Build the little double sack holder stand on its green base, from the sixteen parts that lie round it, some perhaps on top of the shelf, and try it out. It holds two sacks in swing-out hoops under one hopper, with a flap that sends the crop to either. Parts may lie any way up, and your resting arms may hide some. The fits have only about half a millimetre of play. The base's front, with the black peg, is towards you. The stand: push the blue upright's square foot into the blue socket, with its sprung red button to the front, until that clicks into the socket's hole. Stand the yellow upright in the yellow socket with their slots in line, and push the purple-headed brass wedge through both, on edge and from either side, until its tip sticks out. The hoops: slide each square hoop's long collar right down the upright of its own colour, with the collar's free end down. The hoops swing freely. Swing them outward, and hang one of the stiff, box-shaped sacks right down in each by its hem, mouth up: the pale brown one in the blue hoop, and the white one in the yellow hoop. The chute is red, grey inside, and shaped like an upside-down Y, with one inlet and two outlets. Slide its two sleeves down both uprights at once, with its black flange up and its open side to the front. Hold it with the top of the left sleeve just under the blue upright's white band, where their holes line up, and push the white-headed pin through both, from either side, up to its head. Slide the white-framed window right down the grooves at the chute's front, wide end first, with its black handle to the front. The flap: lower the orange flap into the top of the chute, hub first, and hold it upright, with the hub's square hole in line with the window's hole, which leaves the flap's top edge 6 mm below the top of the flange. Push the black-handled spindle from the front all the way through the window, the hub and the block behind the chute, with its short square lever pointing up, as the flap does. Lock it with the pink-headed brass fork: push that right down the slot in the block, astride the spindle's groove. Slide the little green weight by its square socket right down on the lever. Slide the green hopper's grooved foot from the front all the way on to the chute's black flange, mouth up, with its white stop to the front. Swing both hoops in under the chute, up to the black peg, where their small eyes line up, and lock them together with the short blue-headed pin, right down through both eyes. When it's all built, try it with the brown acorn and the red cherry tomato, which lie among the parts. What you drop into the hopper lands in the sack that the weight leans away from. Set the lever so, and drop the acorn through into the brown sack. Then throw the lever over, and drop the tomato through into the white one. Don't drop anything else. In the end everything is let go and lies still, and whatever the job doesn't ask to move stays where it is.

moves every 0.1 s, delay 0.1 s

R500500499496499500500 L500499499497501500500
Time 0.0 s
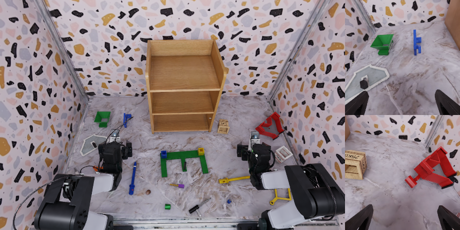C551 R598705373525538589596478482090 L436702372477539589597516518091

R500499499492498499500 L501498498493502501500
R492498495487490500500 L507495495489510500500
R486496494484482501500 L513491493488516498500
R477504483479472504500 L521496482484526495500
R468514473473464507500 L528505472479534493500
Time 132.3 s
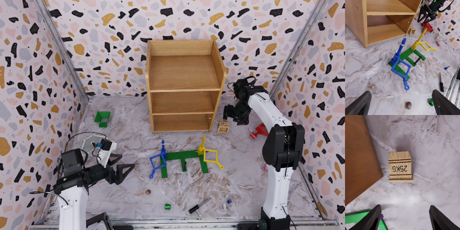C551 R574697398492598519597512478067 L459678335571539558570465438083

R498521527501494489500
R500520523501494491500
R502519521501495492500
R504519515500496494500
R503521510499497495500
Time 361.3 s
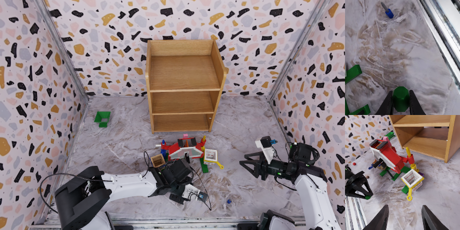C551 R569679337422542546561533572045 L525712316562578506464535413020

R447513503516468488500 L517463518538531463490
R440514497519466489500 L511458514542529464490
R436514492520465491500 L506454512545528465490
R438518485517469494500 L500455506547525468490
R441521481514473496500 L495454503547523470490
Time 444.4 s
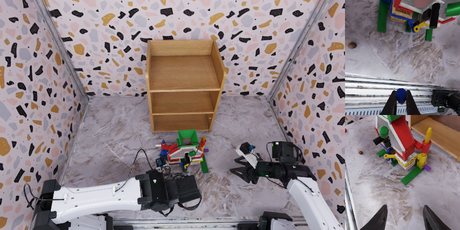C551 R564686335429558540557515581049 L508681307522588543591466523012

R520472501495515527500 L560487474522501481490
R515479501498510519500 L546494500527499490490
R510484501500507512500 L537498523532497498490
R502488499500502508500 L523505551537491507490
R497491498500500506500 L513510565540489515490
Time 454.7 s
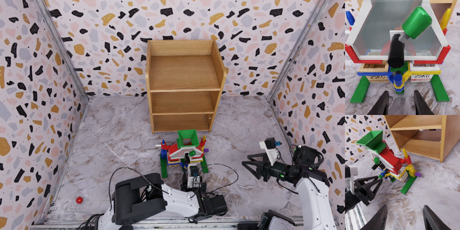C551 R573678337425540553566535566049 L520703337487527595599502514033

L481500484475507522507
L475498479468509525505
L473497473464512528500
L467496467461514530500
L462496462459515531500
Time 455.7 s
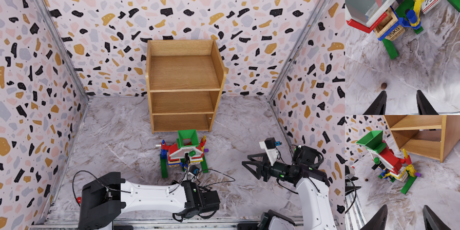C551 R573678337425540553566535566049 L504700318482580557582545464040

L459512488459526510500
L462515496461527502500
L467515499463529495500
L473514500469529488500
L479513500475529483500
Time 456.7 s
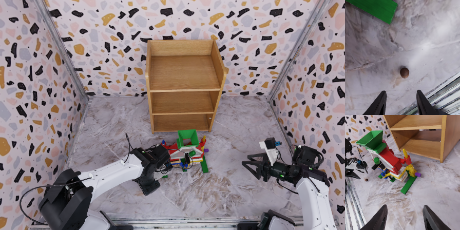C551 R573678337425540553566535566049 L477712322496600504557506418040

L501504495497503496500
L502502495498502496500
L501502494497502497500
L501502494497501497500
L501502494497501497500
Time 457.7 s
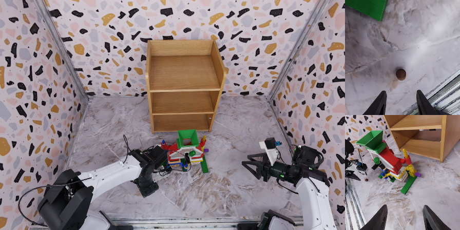C551 R573678337425540553566535566049 L477714320499600501555501416040

hold
hold
hold
L502503503501496499500
L504507505503491498500
L504515505503491498500
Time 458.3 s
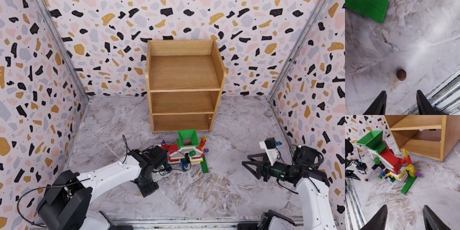C551 R573678337425540553566535566049 L477714321501600502555501417040

L503521504502493498500
L503524505501495498500
L504525506501496499500
L500522502499497501500
L497518497497498502500
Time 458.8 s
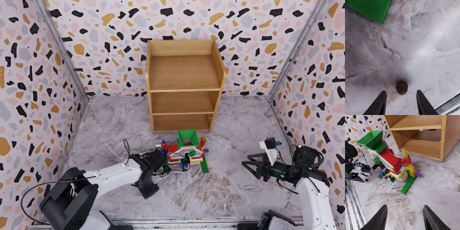C551 R573678337425540553566535566049 L477721321502600503560502420040

L497512497498498502500
L497508497498498502500
L498506498498498502500
L498505499498498502500
L498505499498498502500
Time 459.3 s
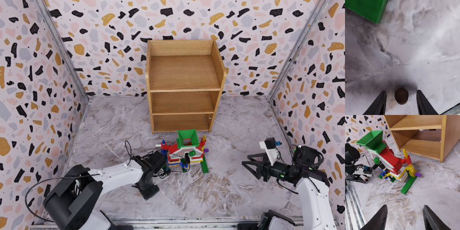C551 R573678337425540553566535566049 L477723321502600503560501420040

L498504499
L498503499
hold
L499501500500499500473
L500500500500500500473
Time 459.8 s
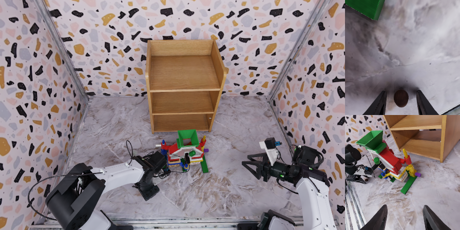C551 R573678337425540553566535566049 L477724320500600501561501421035

L500500500500500500485
hold
hold
hold
L500500500500500500507
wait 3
L499493500501501501500
L499485501501502502500
L497477500501502503500
L498470500
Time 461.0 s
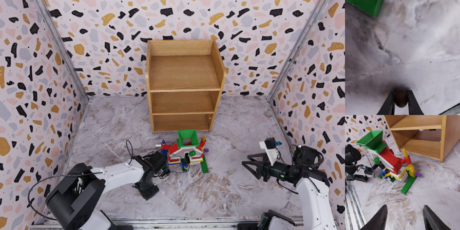C551 R573678337425540553566535566049 L476724320499600500561501421017

L497464499503497501500
L496462497504492501500
L495456494505484500500
L495451493505478499500
L500444494505478495500
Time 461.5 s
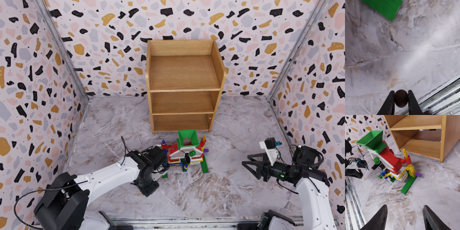C551 R573678337425540553566535566049 L477711320501600505568502427017

L505440494504481492500
L514441504504493490500
L520442513504504490500
L529443524505513490500
L535443530506520490500
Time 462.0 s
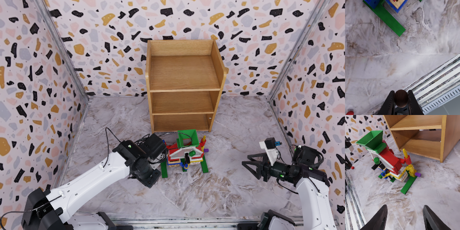C551 R573678337425540553566535566049 L482688324512598514578499437017

L537443534508525490500
L537442534510529490500
L540445539514523492500
L543448543517516493500
L546460543516504493500
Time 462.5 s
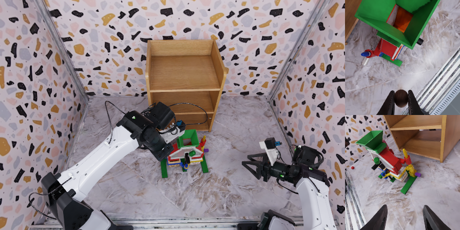C551 R573678337425540553566535566049 L498666341529593522561500421017

L547469543514495493500
L547487533511493493500
L547498528508492492500
L535508522507493492500
L527509521507494492500
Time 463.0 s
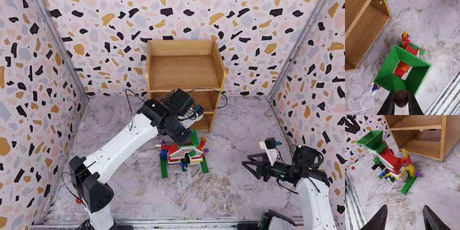C551 R573678337425540553566535566049 L515661353535589531562503422017

L513512513505496496500
L505516506502497500500
L503509503
L503502504
L505495505504500498500
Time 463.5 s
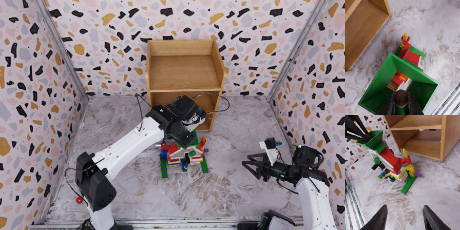C551 R573678337425540553566535566049 L518669355533589531565502424017

L505494505504500498500
L505495504504500498500
L505495504503500498500
L503495504503500499500
L502496502
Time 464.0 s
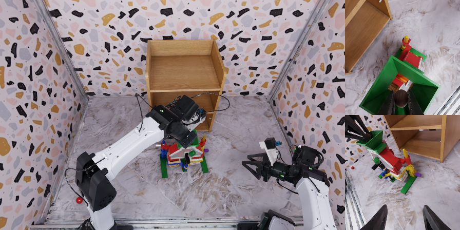C551 R573678337425540553566535566049 L518668355534588533566503425017

L502497501
L502497501
L501497501
L500498501
L500498501
L500498501
L500498501
hold
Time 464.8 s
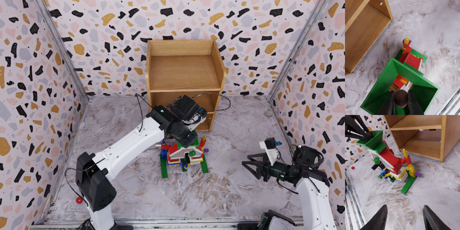C551 R573678337425540553566535566049 L519668356534587534566504425017

hold
hold
hold
L500501499500500500516
L500501499500500500516
L500501499500500500510
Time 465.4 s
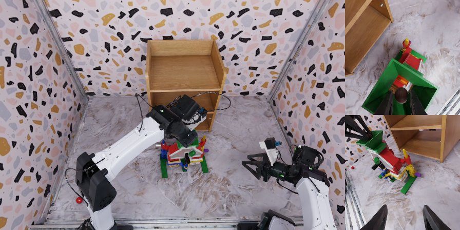C551 R573678337425540553566535566049 L519667356535587534566504425027

hold
hold
hold
L498500497497501502500
L496500494495501505500
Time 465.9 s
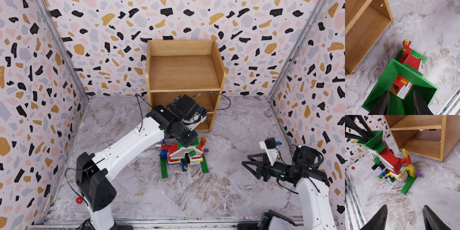C551 R573678337425540553566535566049 L519667356535587535566504425032

L501492490494497504500
L506487486493492503500
L517488475491484501500
L525491466489476499500
L533497456488472498469
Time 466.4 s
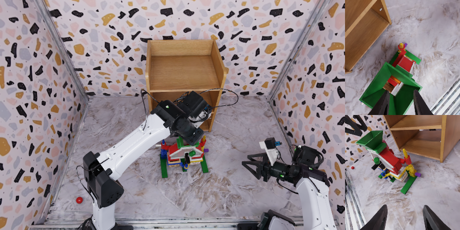C551 R573678337425540553566535566049 L524661352534588534570500429032

L537501452489468497469
L536509464498469497487
L534517478507470498500
L520521502520472502500
L512520522531474503500
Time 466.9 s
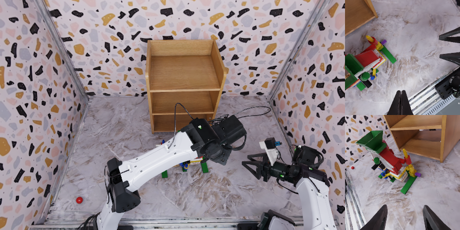C551 R573678337425540553566535566049 L543661334529587539586494450000

L498526535538475508500
L490528539543476511500
L483525533542480512500
L478522527541483512500
L478518517536487512500
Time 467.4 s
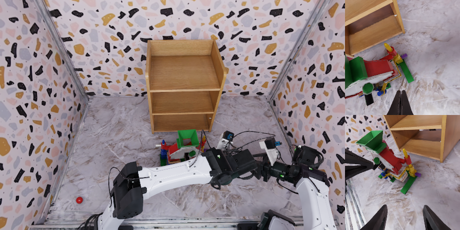C551 R573678337425540553566535566049 L541676341504566575594523474000

L477513511532489510500
L480507506527492508500
L481506503524493507500
L482504505519495508500
L483503508516496508500
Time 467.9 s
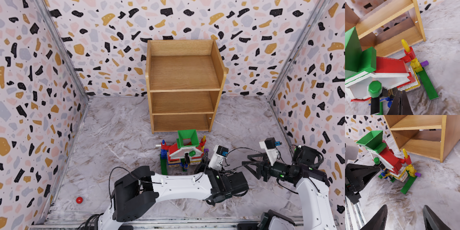C551 R573678337425540553566535566049 L534685343490540591591541492000

L486504510510498507500
L491505509506499506500
L493501513505499503500
L493498516505498501500
L491499513505498503500
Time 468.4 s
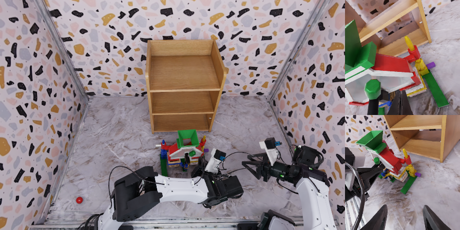C551 R573678337425540553566535566049 L531689345488532594589545496000

L491497508504498504500
L492495504503498504500
L492494503503498504500
L492495503503498504500
L492495502502498504500
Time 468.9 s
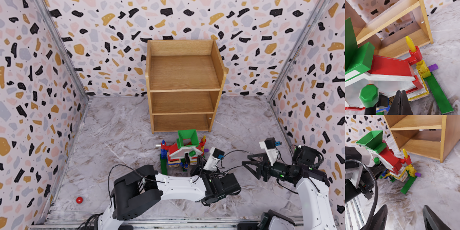C551 R573678337425540553566535566049 L531690347488531594589545497000

L492495502502498503500
L492495502502498503500
L492495502502498503500
L493496502501499503500
L495497501
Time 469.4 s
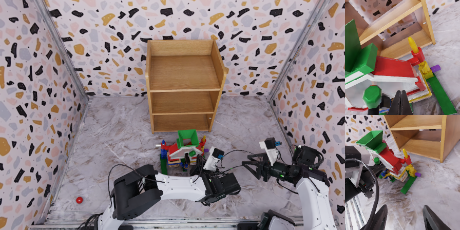C551 R573678337425540553566535566049 L530689348486529595588547498000

L497498500
L499497499
L500497499
hold
hold
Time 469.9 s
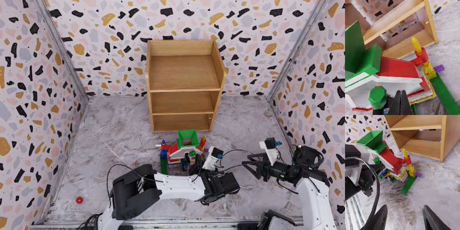C551 R573678337425540553566535566049 L529689348485529595587548499000

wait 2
L498499499500500501500
L495498499500500503500
L491494499
L488490499
L487487499
L487485500
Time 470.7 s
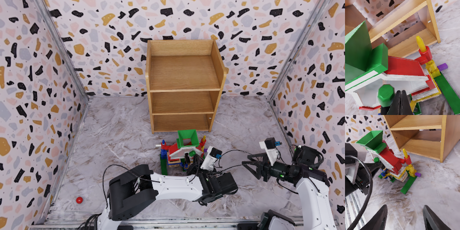C551 R573678337425540553566535566049 L526687347485529595586550498000

L488487500500499499500
L488488501500499498500
L488492501
L487495500
L492498500
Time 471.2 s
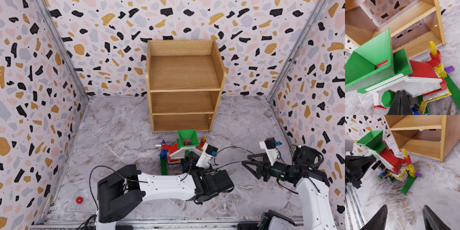C551 R573678337426540553566535566049 L521681347485528595587549499000

L497500501
hold
L501502501
L501502501
L501502501
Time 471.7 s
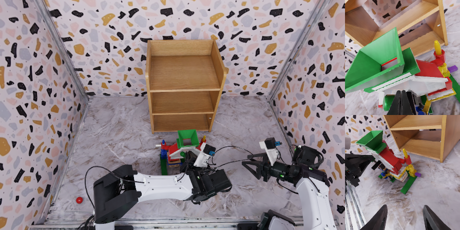C551 R573678337426540553566535566049 L520680347485528595587549499000

L501502501
L501502501
L501502501
L501502500
L502502500
L502502500
L502502500
L501502500
L501502500
L501502500
L501502500
L501502500
L501502500
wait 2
L501501496501499501500
L502501493502498502500
L504499489502499503500
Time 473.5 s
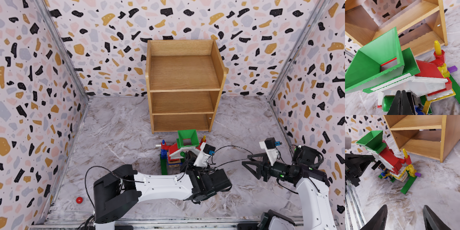C551 R573678337426540553566535566049 L520681347485529595588548499000

L504493486503499503500
L501487483501499498500
L497484482499499494500
L484492484494495489500
L472499486490493486500
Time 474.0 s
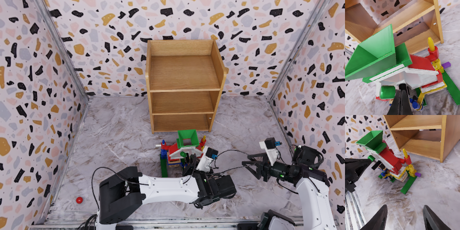C551 R573678337426540553566535566049 L522681342485531594589547499000

L462498484486489481540
L456497481484487477540
L449499478483482476534
L444503475482479476509
L438506469481474475505
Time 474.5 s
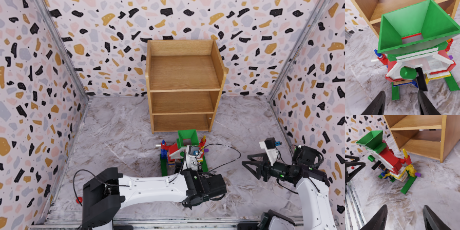C551 R573678337426540553566535566049 L510681337484550585597522506046

L432508464480469475500
L428507459479465476500
L427508456479463478500
L429510463477471489500
L432512471475480499500
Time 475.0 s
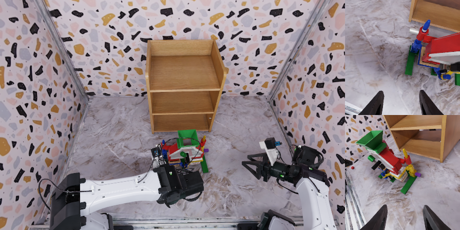C551 R573678337426540553566535566049 L487683325478574563592494539048

L439516491472491509500
L445520504470500515500
L444522512467508518500
L443522513464514517500
L442523510462517512500
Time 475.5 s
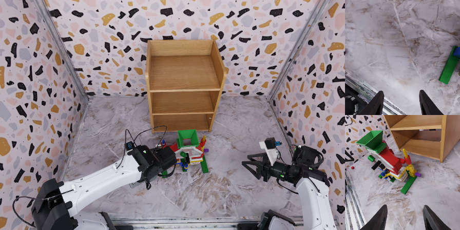C551 R573678337426540553566535566049 L464689328463587532583515554048

L442522507462520507500
L442521500463521499500
L444521495464522494500
L445520489467522487500
L448520485470523482500
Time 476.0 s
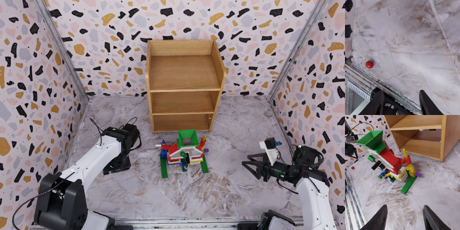C551 R573678337426540553566535566049 L437697332462592497586537534048

L450519479475523477500
L453518475479524474500
L458519471486523473500
L462519470491522474500
L470522474497517479500
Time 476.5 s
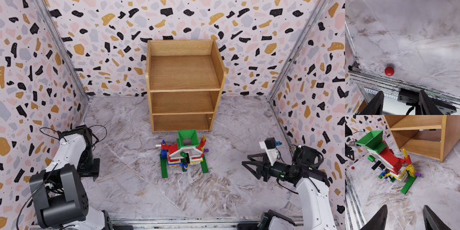C551 R573678337426540553566535566049 L413705324485596476597519515048

L475525480501513485500
L488522482500508489500
L496517482499504491500
L503509488498503494500
L505504493499502495500
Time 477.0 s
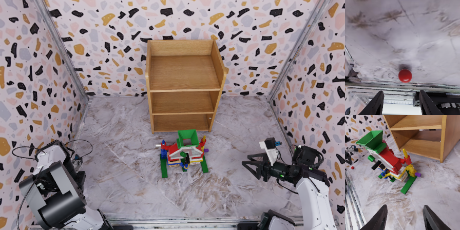C551 R573678337426540553566535566049 L403713315497597475600505508048

L506501497499502496500
L506500497499501497500
L507500497499501497500
L506500497499500497500
L506500497499500497500
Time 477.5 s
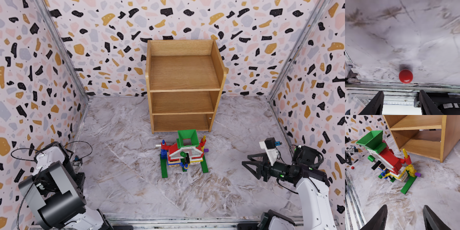C551 R573678337426540553566535566049 L403713314498597475600504507048

L505500497499500497500
L505500496
L504500496
L502500497
hold
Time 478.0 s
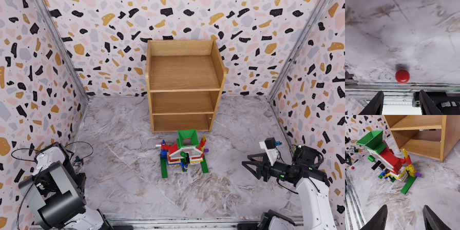C551 R573678337426540553566535566049 L404713314500597475600502507048

hold
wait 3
L497504501501501502500
L495508502502502503500
L495515501502502504500
L494520502503502504500
